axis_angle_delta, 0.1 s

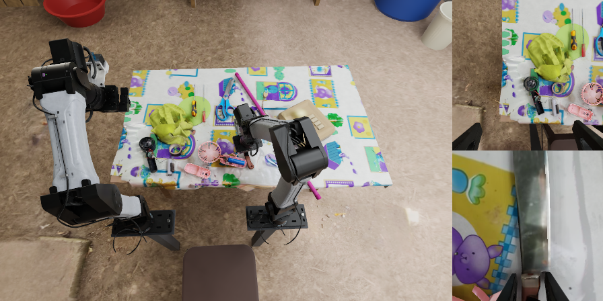R 284 -142 11, 23 3 -97, 22 -98 2, 30. L 278 270 312, 47 -1 -88, -1 -100 1, 95. Camera -190 -35 885, 47 -3 -88, -5 -100 1

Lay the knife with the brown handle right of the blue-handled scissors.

right position: -0.2 0.2 0.1; rotation: 0.90 -0.12 0.41 1.1; gripper: 0.0
left position: 0.0 0.0 0.0
